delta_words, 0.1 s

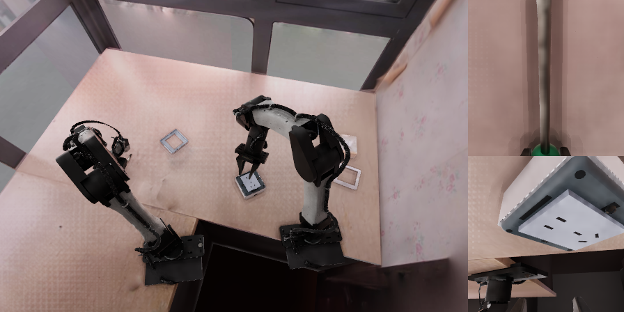R 23 765 349, -25 80 -54, 91 -1 -43, 31. L -459 850 392, -1 100 0, 98 1 -22, 18. Camera 865, -2 88 48, 100 2 0

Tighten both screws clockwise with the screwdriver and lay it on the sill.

R left 10 up 20 away 11 tipaway 10 ccw 15 tipleft 9 open 21 L right 14 up 36 near 2 tipaway 3 ccw 4 tipright 1 close 18
